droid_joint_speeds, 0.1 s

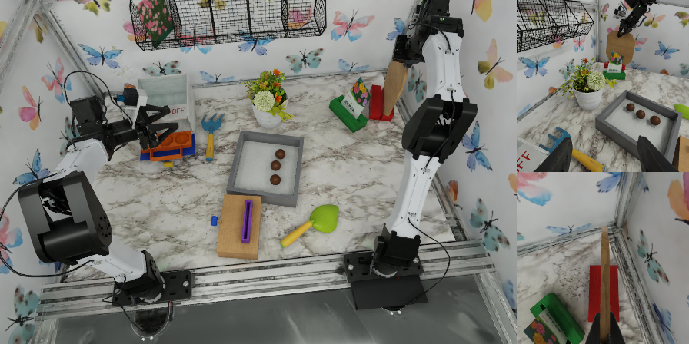R joints -16 132 140 -60 2 0, 554 -474 235, 60 -19 -78, -30 -95 0, 6. L joints 12 90 58 -5 77 34, 370 221 255, 38 -91 -14, -92 -39 2, 60. Camera -170 22 860, 51 -3 -86, -9 -100 -3

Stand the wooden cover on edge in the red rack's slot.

[0.00, -0.04, -0.10, 0.05, 0.00, 0.00, 1.00, 0.00, 0.00, 0.00, 0.00, 0.00, 0.00, 0.36]
